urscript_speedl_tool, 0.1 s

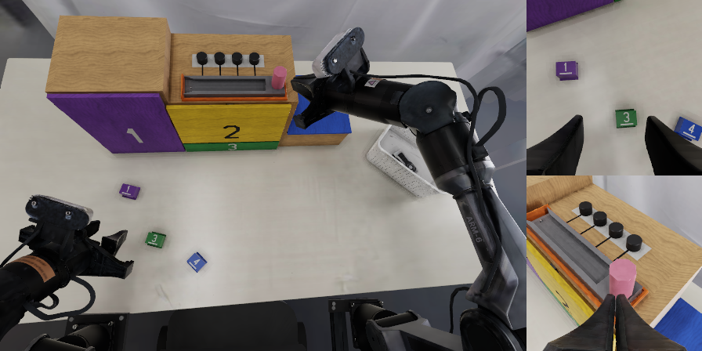R 101 406 300, -61 57 55, 67 0 74, 0. L -226 497 45, 16 87 47, 95 0 -32, 44. Camera 707, 8 95 30, 100 -9 0

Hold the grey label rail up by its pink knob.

speedl(in_tool([-0.006, -0.007, 0.003, 0.00, 0.00, 0.00]), a=5) # right
rq_move(255) # right
speedl(in_tool([0.000, 0.000, 0.000, 0.00, 0.00, 0.00]), a=5) # left
rq_move(143) # left
